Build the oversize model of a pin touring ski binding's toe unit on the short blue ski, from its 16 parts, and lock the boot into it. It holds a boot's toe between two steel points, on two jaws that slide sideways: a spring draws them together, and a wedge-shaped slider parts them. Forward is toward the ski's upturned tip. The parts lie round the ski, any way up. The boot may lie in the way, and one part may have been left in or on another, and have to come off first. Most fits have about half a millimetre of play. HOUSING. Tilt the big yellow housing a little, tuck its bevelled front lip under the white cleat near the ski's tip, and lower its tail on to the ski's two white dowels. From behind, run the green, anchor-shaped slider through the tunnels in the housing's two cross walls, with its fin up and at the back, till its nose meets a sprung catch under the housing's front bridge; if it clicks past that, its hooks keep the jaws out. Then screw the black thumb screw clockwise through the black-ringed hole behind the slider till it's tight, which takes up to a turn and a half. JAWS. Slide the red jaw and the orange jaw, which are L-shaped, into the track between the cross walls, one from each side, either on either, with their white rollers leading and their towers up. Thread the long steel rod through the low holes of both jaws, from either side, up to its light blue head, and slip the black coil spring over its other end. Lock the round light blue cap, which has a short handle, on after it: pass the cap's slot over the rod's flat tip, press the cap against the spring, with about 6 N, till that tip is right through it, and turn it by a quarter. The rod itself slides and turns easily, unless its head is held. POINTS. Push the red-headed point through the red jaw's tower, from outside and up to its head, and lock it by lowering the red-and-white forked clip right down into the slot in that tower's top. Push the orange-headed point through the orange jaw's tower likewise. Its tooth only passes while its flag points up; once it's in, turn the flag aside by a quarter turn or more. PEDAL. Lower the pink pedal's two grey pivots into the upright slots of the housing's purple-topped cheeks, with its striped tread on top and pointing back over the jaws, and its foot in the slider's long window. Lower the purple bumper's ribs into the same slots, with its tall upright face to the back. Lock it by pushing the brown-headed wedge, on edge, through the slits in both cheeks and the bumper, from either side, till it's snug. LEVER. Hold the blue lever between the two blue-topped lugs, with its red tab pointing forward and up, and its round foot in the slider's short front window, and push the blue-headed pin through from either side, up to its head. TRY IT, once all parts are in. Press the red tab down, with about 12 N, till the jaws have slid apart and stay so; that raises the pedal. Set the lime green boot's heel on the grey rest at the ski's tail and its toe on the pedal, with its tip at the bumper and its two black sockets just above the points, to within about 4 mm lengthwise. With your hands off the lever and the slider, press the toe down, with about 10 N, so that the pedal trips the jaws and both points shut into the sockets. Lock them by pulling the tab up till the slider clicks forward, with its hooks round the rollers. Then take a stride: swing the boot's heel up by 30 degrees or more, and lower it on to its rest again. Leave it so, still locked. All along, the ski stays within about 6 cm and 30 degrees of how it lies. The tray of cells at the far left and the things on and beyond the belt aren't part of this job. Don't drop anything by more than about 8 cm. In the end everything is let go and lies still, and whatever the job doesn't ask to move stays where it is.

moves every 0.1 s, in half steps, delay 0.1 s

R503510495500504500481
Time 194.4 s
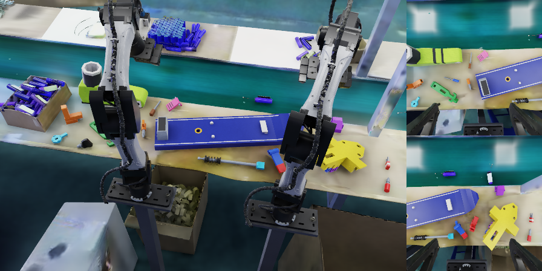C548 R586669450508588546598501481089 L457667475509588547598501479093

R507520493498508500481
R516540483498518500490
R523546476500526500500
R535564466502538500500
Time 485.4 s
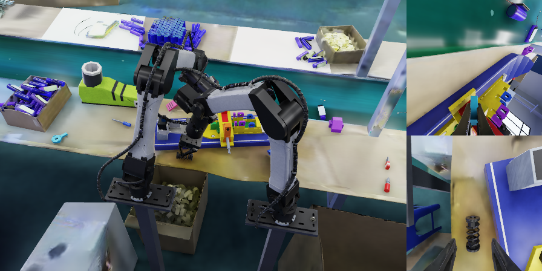C548 R486731440465594504514501599048 L522731489568570479572431504009

hold
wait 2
R494506501503500504500
R486506502503500508500
R481508505506498511500
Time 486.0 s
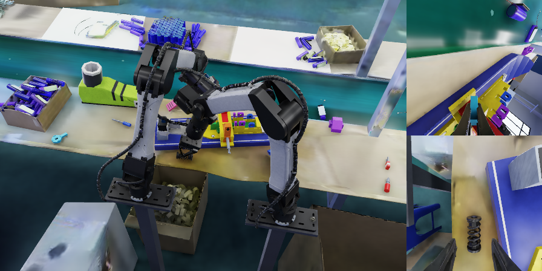C548 R486733439465594504514501599048 L522731489568570479572431504009

R473504506508498513500 L501498496
R471512508506498511500 L501498496
R471520508505500509500 L501500496
R473526510503500508500 L501498496
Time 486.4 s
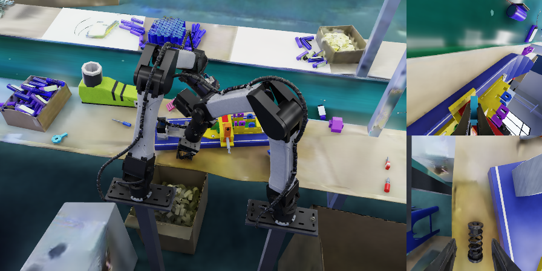C548 R483735440462592505513500599048 L522731489568570479572431504009

R477528510
R479520511
R481514509 L501498496
R485508508
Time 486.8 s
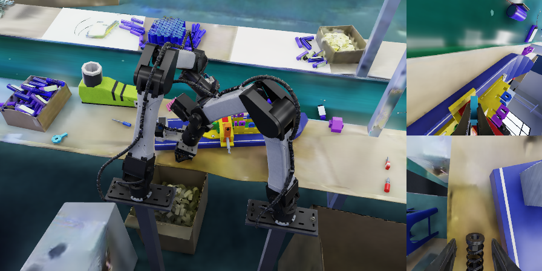C548 R481739440461592505513500599048 L522731489568570479572431504009

R487506506
R491502505
R492502503 L501498496
R494500503
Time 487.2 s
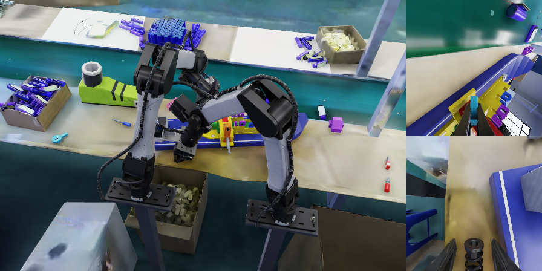C548 R480740441460592506513499599048 L522731489568570479572431504009

R494500503
R496500503
R496502503
hold
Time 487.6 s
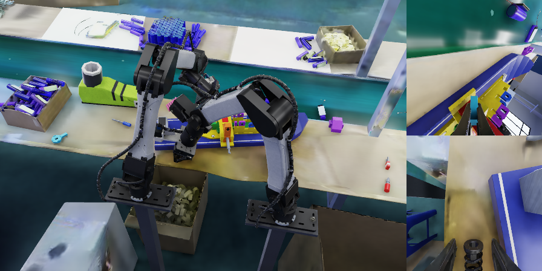C548 R480740441460591506513499599048 L522731489568570479572431504009

hold
hold
R500498500500500500460
R500498500500500500460
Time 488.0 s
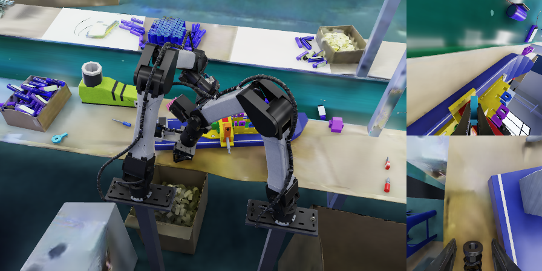C548 R480740441459591506513499599025 L522731489568570479572431504009

R500498500500500500473
R500500500500500500478
R500498500500500500478
R500500500500500500478
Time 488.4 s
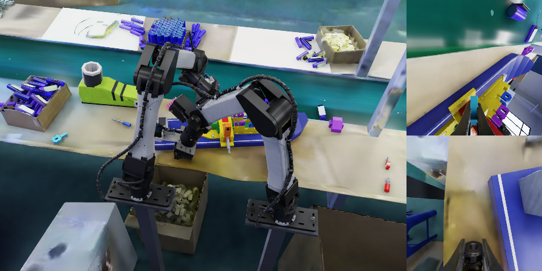C548 R480740441459591506513499599023 L522731489568570479572431504009

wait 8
R508488489
R515476478
R537462464496522503490
R556450455493542505490
R585446461490578512490
R605454474486606514490
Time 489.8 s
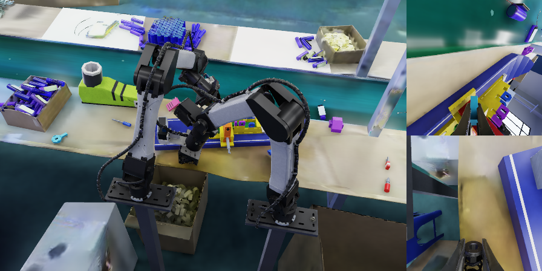C548 R487736433459591508527504596023 L522731489568570479572431504009

R620466480484624515490 L501500496
R623470487482632517490
R616474492484626517490
R611478495484620513490
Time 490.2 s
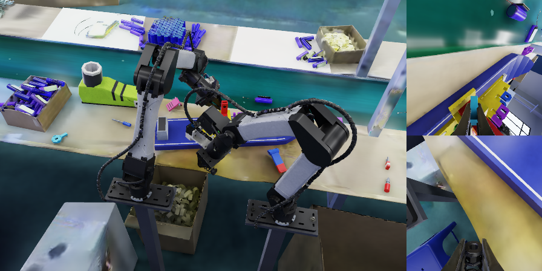C548 R507731425461589524578518560023 L522731489568570479572431504009

R603486500485610510490
R604492502485602506490
R588500523488580504490
R571504544494562499490
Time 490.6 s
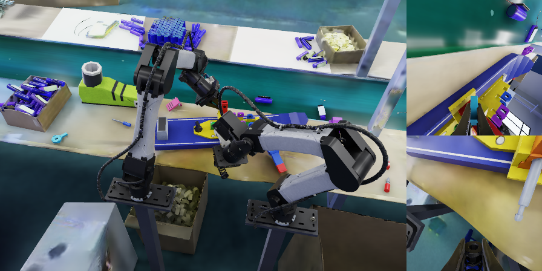C548 R519730426469589532595527518023 L522731489568570479572431504009

R546508552497538496490
R529506546501520496490
R514496536508510499490
R500484528510504502490
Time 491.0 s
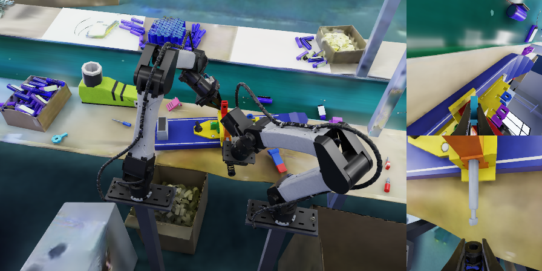C548 R524733430476592532597524504023 L522731489568570479572431504009

R497482523512500502490
R499484520510500500490
R499484518510500500490
R501484518510500500490
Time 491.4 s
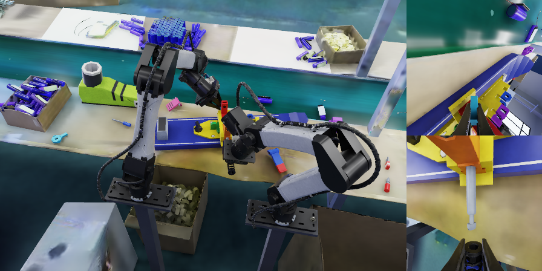C548 R524733430475591532597525505023 L522731489568570479572431504009

R498484516508500501490
R500486514508500501490
R500486512506500501490
R500488510506502501490
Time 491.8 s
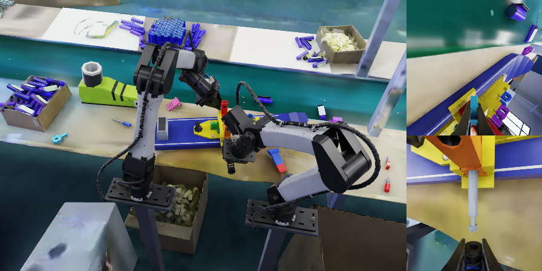C548 R524732431474591534597525506023 L522731489568570479572431504009

R499492508
R501496504
hold
hold
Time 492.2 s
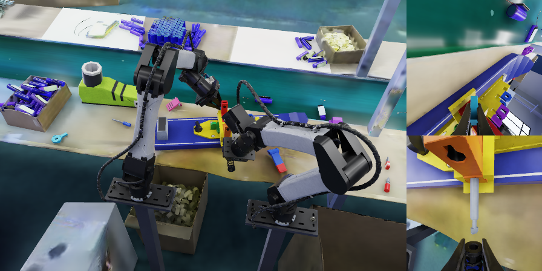C548 R524731432474590536597525506023 L522730489568570479572431504009

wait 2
R501502504
R500502510502500500490
R498502516
R498502516
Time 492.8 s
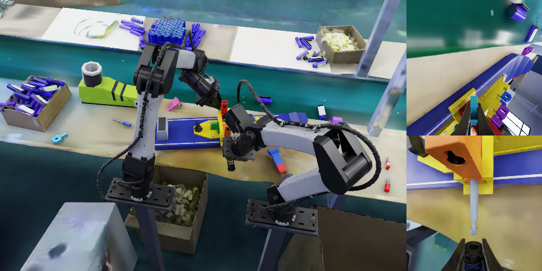C548 R524731433474589537597526506023 L522731489568570479572431504009

R498504514
R497504509
R497506505
R498506502
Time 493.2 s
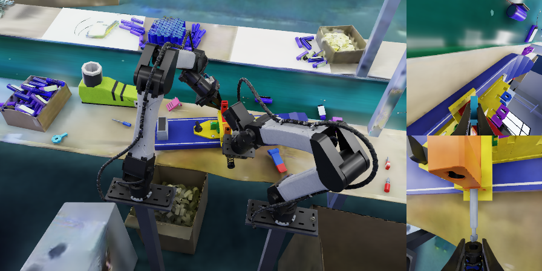C548 R524730435475589538597525505023 L522731489568570479572431504009

R498506500
R498506500
R498506498
R498506498
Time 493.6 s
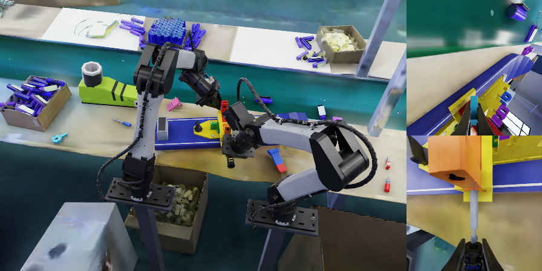C548 R524731436475589538597525506023 L522730489568570479572431504009

hold
hold
hold
hold
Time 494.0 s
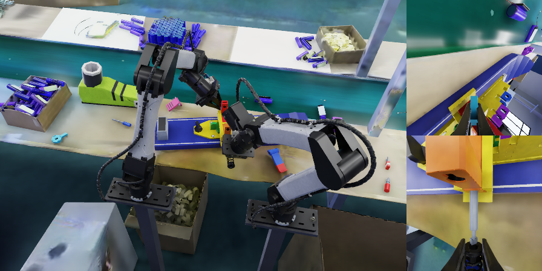C548 R524731436475589538597524506023 L522730489568570479572431504009

R500502500500500502490
R502500502
R502502502
R502502502
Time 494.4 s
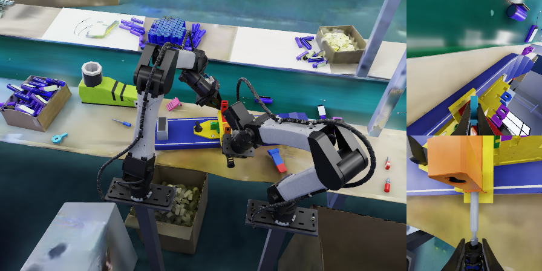C548 R524731436474589538597525506023 L522730489568570479572431504009

hold
R502502502
R501502504
R501502506
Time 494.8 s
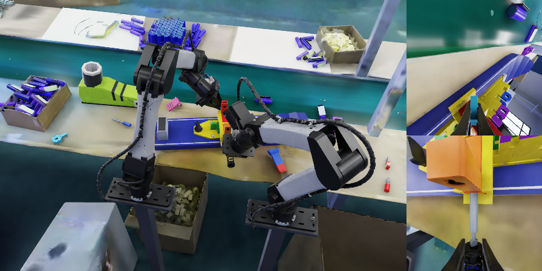C548 R524731437474589538597525506023 L522731489568570479572431504009

R499500508
R498498510 L501498496
R496496515
R497494519
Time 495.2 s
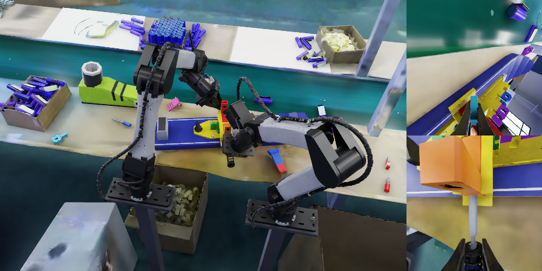C548 R524731438474589537596526506023 L522731489568570479572431504009

R498494516502500502490
R498494510
R497496507
R497496505
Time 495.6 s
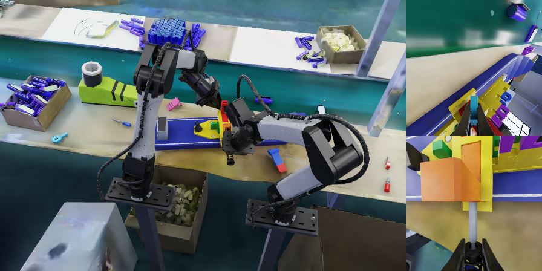C548 R524731439474589537596526506023 L522731489568570479572431504009

R497496505
R499496504
R499496504
R499496504
R499496504
R499496504
R499496504
R498496502
R498496502
R498496502
R498496502
R498496502
R498496502
R498496502
R498496502
R498496502
R498496502
R498496502
R498496502
R498496502
R498496502
R498498502
R499500504504502501490
R499502506506502501490
R500500514506502501490
R499500520506504501490
R498500525506502501490
R498500525
R498500529
R498500527
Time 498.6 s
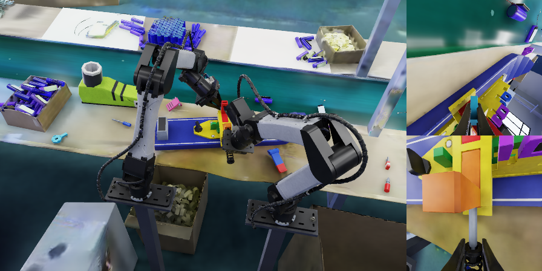C548 R524731441473588538596527506023 L522731489568570479572431504009

R496500529
R498500525
R500500524
R500500524
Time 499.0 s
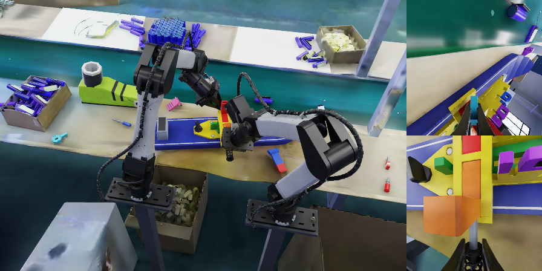C548 R523731443473588539596527506023 L522731489568570479572431505009

R498500527
R499500522
R499500522
R498500525 L501498496
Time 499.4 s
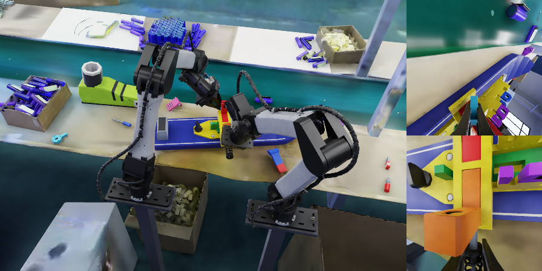C548 R523731446473588539596527506023 L522731489568570479572431505009

R498500529
R498500525 L501498496
R497496521
R497494521506502501490 L501498496
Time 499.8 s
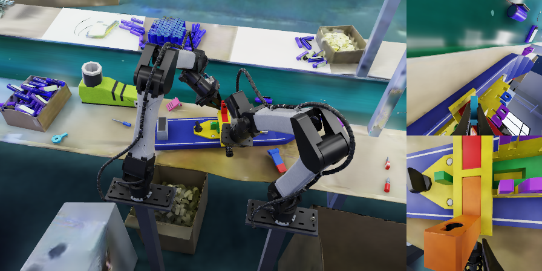C548 R523731448474588538596526506023 L522731489568570479572431505009

R497494519
R496494517
R498494516
R498494516 L501498496
R498494516
R498494514 L501498496
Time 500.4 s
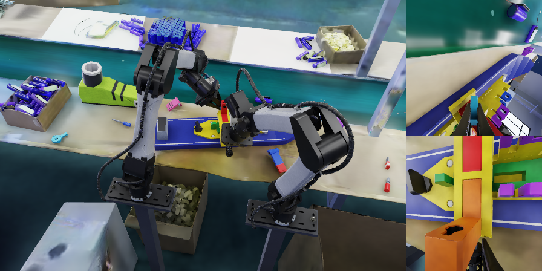C548 R523731449473588539596526506023 L522731489568570479572431505009

R498494510
R499496508
R499496506
R499496506
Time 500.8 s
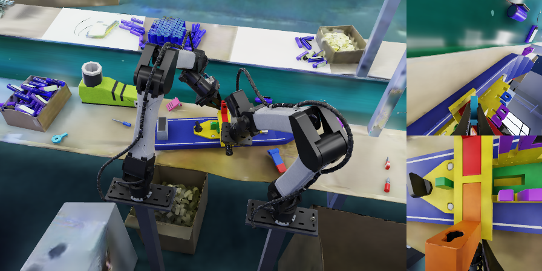C548 R523731449473588540596526506023 L522731489568570479572431505009

R499496506
R499496504
R500498500500500500514 L502498498500500500514
R501500496500500500511 L500500500500500502512
R501500496498500500509 L500498502500500502510
R507508491 L498498502
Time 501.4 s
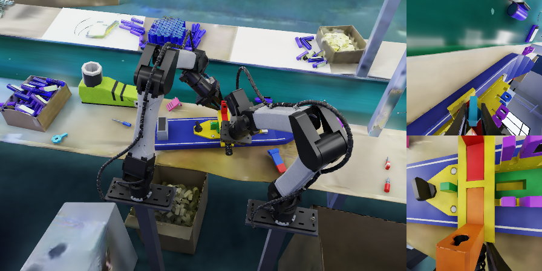C548 R522730450472587541596528506034 L523731488568570479573431505020

R507508491
R506508489
R507508491
R507508491
R507508491
R507508491
R507508491
R507508491
R507508491
R505508491
R505508491
R505508491
R505508491
R505508491
R503508491
R503508491
R503508491
R503508491
R503508491
R503508491
R503508491
R503508491
